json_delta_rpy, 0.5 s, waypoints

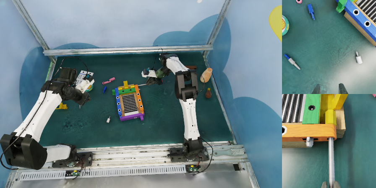R 450 -115 54, -12 71 -70, 99 17 0, 6. L 272 221 189, 35 -24 -90, -57 -82 0, 21. Camera -196 -40 946, 54 -3 -84, -5 -100 0

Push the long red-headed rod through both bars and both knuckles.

{"right": {"position": {"x": -1.9, "y": 17.6, "z": 2.7}, "rotation": {"roll": 0.2, "pitch": -0.1, "yaw": 0.1}, "grip": 0.00}, "left": {"position": {"x": -0.2, "y": 0.0, "z": -0.1}, "rotation": {"roll": 0.0, "pitch": 0.0, "yaw": -0.1}, "grip": 0.23}}
